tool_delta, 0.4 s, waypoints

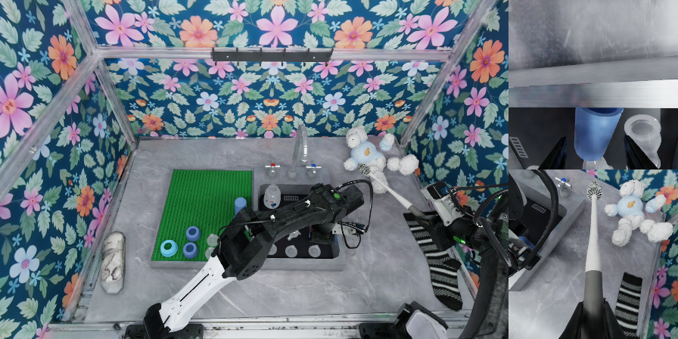R 437 612 349, -20 68 70, 88 -20 44, 19. L 216 804 404, 8 98 18, -12 19 -97, 53. Camera 856, 1 77 63, 100 -1 0

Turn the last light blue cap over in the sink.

R500500500500500500481 L502497498502502500499
